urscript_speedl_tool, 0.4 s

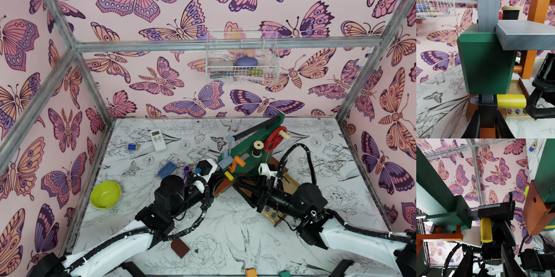R 80 624 345, -91 -9 40, -16 98 -13, 31. L 26 639 378, 76 15 63, 63 0 -77, 17. Camera 880, -1 77 64, 100 2 0

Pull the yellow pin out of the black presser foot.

speedl(in_tool([0.016, 0.000, 0.017, -0.01, 0.01, 0.00]), a=5) # right
rq_move(172) # right
speedl(in_tool([0.002, 0.001, 0.000, 0.00, 0.00, 0.00]), a=5) # left
rq_move(236) # left
